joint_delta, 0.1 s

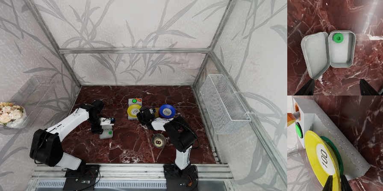R joints 36 106 50 13 0 90, 376 -37 49, 60 44 -67, -55 -38 -75, 15. L joints -18 88 64 -66 0 61, 247 226 98, -1 1 -100, -98 -19 1, 69. Camera -107 -85 905, 63 1 -78, 1 -100 -1

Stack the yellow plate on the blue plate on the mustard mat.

R500500500500500500489 L500500500500500500501
